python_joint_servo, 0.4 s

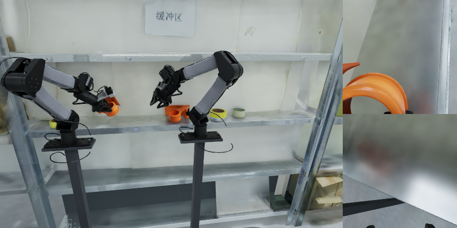R joints 42 55 33 -24 -7 35, 193 -96 126, 41 56 -72, 29 -83 -49, 45. L joints -18 48 23 -20 33 58, 203 156 107, 39 -69 -62, -91 -18 -38, 14. Camera -841 -55 435, 94 -12 -33, -13 -99 0
right.servo_j([0.738, 0.965, 0.584, -0.415, -0.126, 0.619])
right.gripper.move(0.045)
left.servo_j([-0.311, 0.844, 0.396, -0.356, 0.572, 1.013])
left.gripper.move(0.014)

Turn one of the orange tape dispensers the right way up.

right.servo_j([0.812, 0.901, 0.582, -0.612, 0.217, 0.392])
right.gripper.move(0.046)
left.servo_j([-0.285, 0.967, 0.528, -0.595, 0.427, 0.834])
left.gripper.move(0.001)
